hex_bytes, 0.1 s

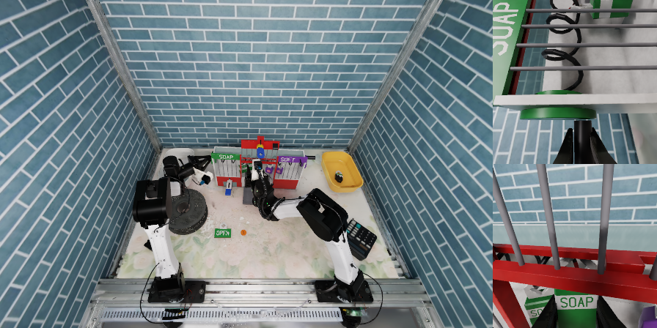R 34 733 599, -19 0 98, 98 4 19, 35. L -171 729 643, 79 3 62, -1 100 -3, 16. Camera 893, 1 77 64, 100 -1 0

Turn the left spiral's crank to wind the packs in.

7F38028017F47F67FAFFF8017FA800800800800E0A
